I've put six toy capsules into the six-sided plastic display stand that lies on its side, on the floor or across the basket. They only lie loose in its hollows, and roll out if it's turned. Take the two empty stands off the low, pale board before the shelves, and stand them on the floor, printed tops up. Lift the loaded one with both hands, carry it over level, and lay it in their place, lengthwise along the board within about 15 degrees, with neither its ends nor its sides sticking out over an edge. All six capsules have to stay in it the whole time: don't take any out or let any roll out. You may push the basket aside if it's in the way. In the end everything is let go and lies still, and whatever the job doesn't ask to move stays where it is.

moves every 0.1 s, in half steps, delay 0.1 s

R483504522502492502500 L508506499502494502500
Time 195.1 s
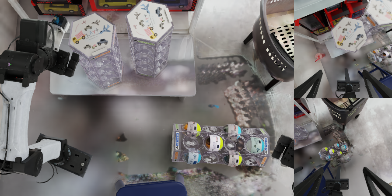C577 R598739268518589541593499463095 L432739335516589543593501463094

R467508544506484501500 L518512500504490502500
R437516580510472503500 L530522498510482501500
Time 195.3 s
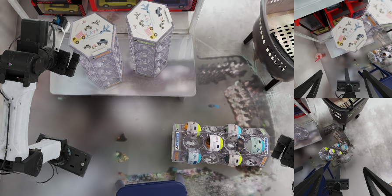C577 R597740269517589542593499465095 L433740335515590542593502463094

R420520604515466506500 L534520498518472502500
R404524622521462508500 L542522499530462500500
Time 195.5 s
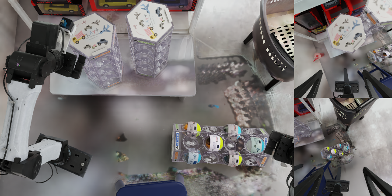C577 R591742274512589544596500473095 L437744333514590542593503464094

R397524631525462509500 L545524505538456497500
R391524634527462509500 L544530511542448495500
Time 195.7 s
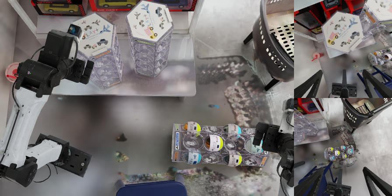C577 R583745283505588547599502484095 L442748331510588546595506468094

R388520639529464511500 L540530517545442492500
R388518640533464510500 L541528519547438492500
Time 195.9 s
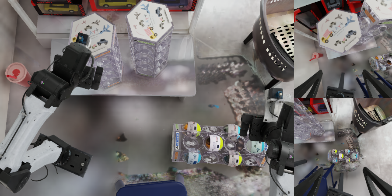C577 R574748292498586550600505496095 L447753329505585553597509476094

R386514643533464510500 L538524518549438490500
R384508643537464510500 L534518516553442488500
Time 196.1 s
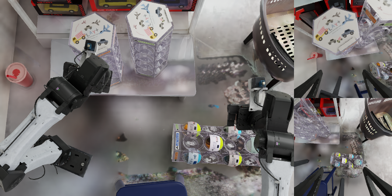C577 R565752301491584554600507507095 L452757328500580560598511486094

R383504645539462509500 L532520514553446488500
R378498644541462509500 L524520515551454486500
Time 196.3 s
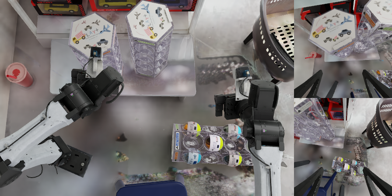C577 R556755311484581557598508517095 L457761328494574568599511497094

R374492642543462509500 L518518516549460486500
R368486641547462506500 L505510522541470487500
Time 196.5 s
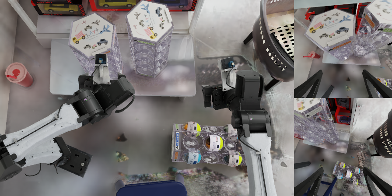C577 R547759320477577559596509526095 L460765328490567574599509506094

R364480637551462506500 L499504524531478490500
R372482624549464506500 L493494523521484493500
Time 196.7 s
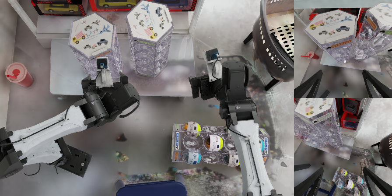C577 R537762330470573562593508535095 L461767328487561578599506512094

R383488613545468507500 L494490517516488496500
R410488589537476506500 L493490511510492501500
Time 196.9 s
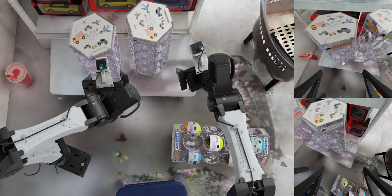C577 R527765338464568564590506544095 L461767330487559580599502515094

R432486571533482506500 L491494507508494503500
R457474547527488505500 L489496505507494505500
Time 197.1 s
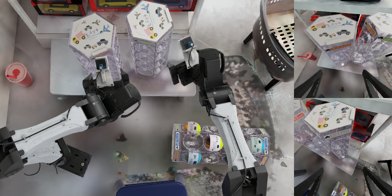C577 R521768343460564565587505549095 L462767330487558581599500516094

R474466533523492505500 L489496505507494505500
R481462524519494504500 L490498503504496503500
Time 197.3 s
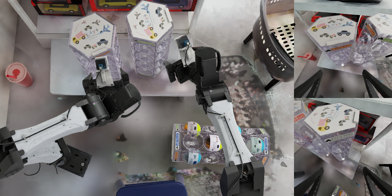C577 R519769346459562567586504550095 L461767330486556581599501517094

R482464518517494504500 L492500501
R482470516512494503500 L496500500
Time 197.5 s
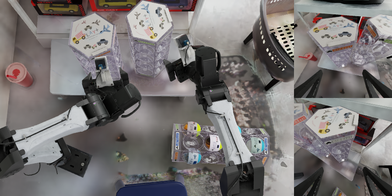C577 R519768347458560568586503550095 L461767331485555582598501518094

R484472514512494503500
R485476512510496503500
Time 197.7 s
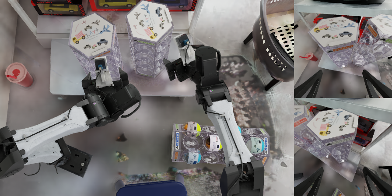C577 R518767347458559569586502551095 L460767331484555582598502518094

R489488507506496501500
R494498503
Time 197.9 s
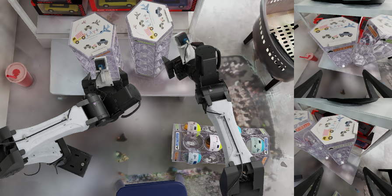C577 R517765348456556570585501552095 L460767331484555582598502518094

hold
hold
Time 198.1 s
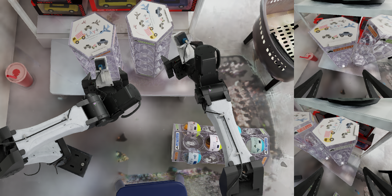C577 R516764349456556570585501553095 L460767331484555582598502518094

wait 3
R491516509498498500500 L492510513
R480530521498496500500 L481522526
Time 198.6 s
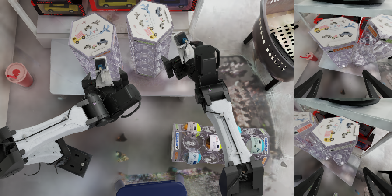C577 R516765349456556570585501553095 L460767331484555582598502518094

R470542532 L479534539
R466546534500494500500 L487536544
